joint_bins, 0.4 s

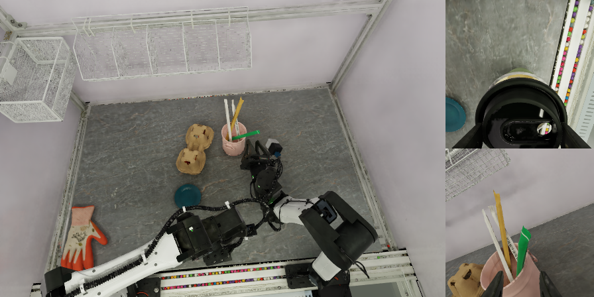R joints 32 104 33 69 30 28, 419 -140 158, 100 4 -4, 2 -89 -46, 35. L joints -68 90 78 -66 2 15, 117 -1 158, 3 -20 -98, -99 -13 -1, 71. Camera 54 -17 895, 43 -2 -90, -9 -100 -2

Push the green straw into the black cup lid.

128 128 128 128 128 128 95 127 128 120 137 128 127 187
